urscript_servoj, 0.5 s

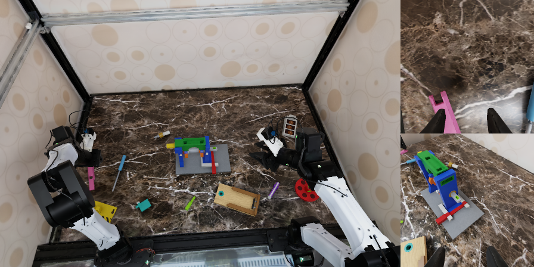R joints 6 55 41 -25 -36 -27, 272 -179 200, 56 65 -51, 76 -66 0, 42. L joints 27 102 65 -35 11 30, 351 450 54, 35 -3 -93, -7 -100 1, 45. Camera -113 46 927, 54 -4 -84, -7 -100 0
servoj([0.0999, 0.9584, 0.7079, -0.4431, -0.6263, -0.4643]) # right
rq_move(140) # right
servoj([0.4704, 1.7777, 1.1380, -0.6184, 0.1953, 0.5200]) # left
rq_move(132) # left

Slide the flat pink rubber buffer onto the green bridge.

servoj([0.5384, 1.7889, 1.2391, -1.0235, -0.0025, 0.2997]) # left
rq_move(129) # left
